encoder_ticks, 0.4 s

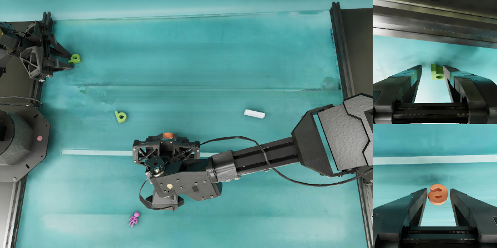R joints 12 48 -25 -36 76 -66, 9 62 24, 57 3 -82, 1 100 4, 23. L joints 88 0 59 -56 35 -57, 235 357 15, 11 -48 -87, 98 21 1, 23. Camera -137 11 692, 27 1 -96, 0 -100 -1
2186,2590,1766,1643,2917,1301,23,3050,2053,2725,1414,2451,1403,23

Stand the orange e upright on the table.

2185,2608,1771,1643,2909,1306,16,3050,2053,2725,1414,2451,1403,22
